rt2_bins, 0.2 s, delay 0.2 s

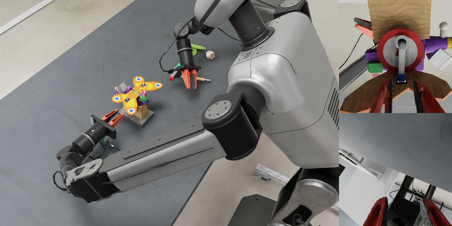R 294 -182 86, -55 62 -56, -39 -79 -48, 29. L 446 102 109, -9 -100 0, 99 -9 9, 18. Camera -115 694 983, 34 -58 -74, -86 -50 0

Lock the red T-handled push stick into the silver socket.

0 135 107 120 105 101 155 177 128 128 128 128 128 128 206
